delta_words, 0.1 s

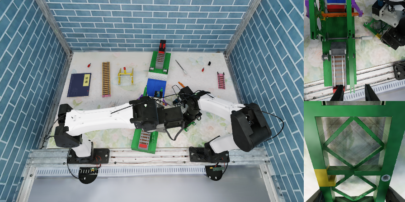R 215 852 352, -2 100 -2, 79 3 62, 78. L 33 643 267, 14 90 41, 98 -6 -20, 31. Camera 890, 2 87 49, 100 -2 0

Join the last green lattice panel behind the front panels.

R right 12 up 27 away 17 tipaway 3 ccw 3 tipleft 2 close 41 L left 4 up 24 away 18 tipnear 8 cw 7 tipright 1 close 1
